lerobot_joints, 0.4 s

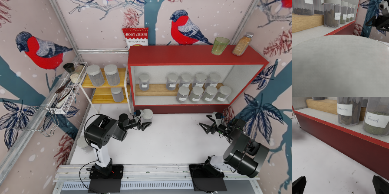R joints -42 79 33 -18 -73 -62, 283 -343 148, 73 63 -27, 65 -76 -2, 91. L joints -22 106 26 73 45 0, 312 52 127, 39 -92 -9, -91 -39 10, 80. Camera -123 66 883, 65 0 -76, -1 -100 0
{"right_j1.pos": -41.7, "right_j2.pos": 78.8, "right_j3.pos": 33.1, "right_j4.pos": -18.4, "right_j5.pos": -73.2, "right_j6.pos": -61.9, "right_grip.pos": 99, "left_j1.pos": -22.0, "left_j2.pos": 105.7, "left_j3.pos": 25.6, "left_j4.pos": 72.9, "left_j5.pos": 45.0, "left_j6.pos": -0.2, "left_grip.pos": 87}

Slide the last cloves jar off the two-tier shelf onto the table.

{"right_j1.pos": -41.7, "right_j2.pos": 78.8, "right_j3.pos": 33.1, "right_j4.pos": -18.4, "right_j5.pos": -73.2, "right_j6.pos": -61.9, "right_grip.pos": 100, "left_j1.pos": -30.3, "left_j2.pos": 116.6, "left_j3.pos": 36.1, "left_j4.pos": 80.2, "left_j5.pos": 49.4, "left_j6.pos": -0.1, "left_grip.pos": 80}
